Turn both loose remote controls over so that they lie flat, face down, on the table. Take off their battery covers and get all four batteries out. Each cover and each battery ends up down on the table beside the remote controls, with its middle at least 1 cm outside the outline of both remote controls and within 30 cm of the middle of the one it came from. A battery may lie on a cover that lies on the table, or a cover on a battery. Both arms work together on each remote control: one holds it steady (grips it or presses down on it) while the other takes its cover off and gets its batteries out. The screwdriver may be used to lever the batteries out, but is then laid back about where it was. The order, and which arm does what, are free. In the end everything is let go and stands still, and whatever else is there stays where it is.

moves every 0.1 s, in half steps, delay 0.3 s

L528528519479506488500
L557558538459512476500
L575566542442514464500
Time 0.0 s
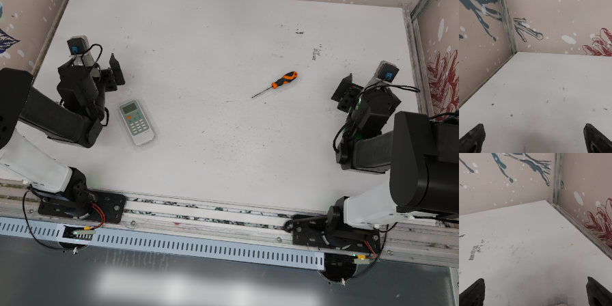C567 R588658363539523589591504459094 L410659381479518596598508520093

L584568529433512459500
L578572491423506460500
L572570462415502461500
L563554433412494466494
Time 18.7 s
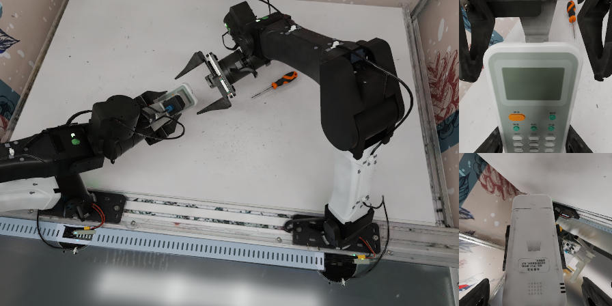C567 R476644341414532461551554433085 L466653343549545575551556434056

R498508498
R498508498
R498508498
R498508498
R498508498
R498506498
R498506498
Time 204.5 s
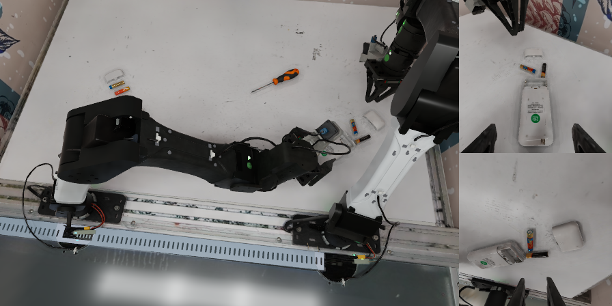C567 R588663351489595472598515511020 L554660318576543549554501416071

hold
hold
hold
hold
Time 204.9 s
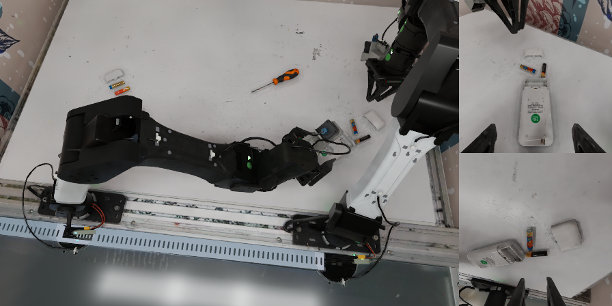C567 R589662351489596473598514511020 L554660319576543549554500416071

hold
hold
hold
hold
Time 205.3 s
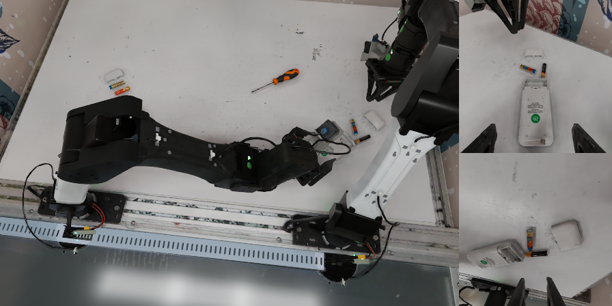C567 R589662351489596473598514511020 L554660319576543549554500416071

hold
hold
hold
hold
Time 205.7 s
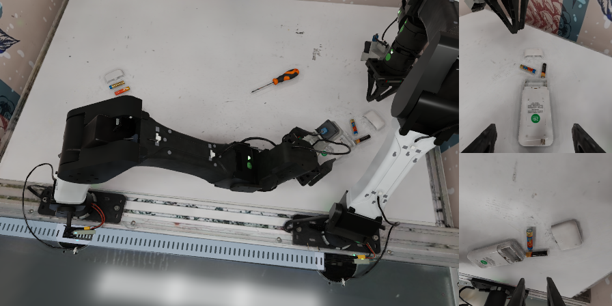C567 R589662352489596473598514511020 L554660319576543549554500416071

hold
hold
hold
hold
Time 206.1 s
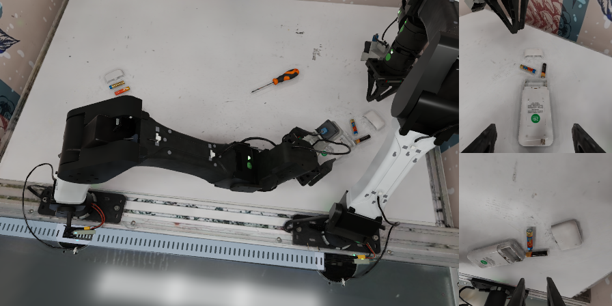C567 R589662352489596473598514511020 L554660319576543549554500416071

done
